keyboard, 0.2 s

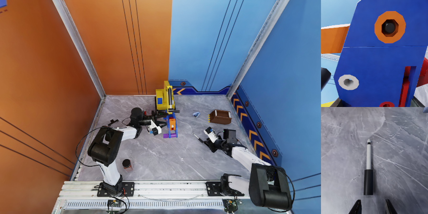R 312 831 402, -40 73 55, 80 -2 60, 29. L 37 656 462, 100 -1 7, 3 97 -26, 71. Camera 874, 0 76 65, 100 0 0

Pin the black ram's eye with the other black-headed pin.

R> a6 f11 w5 k1 x1 L> x41
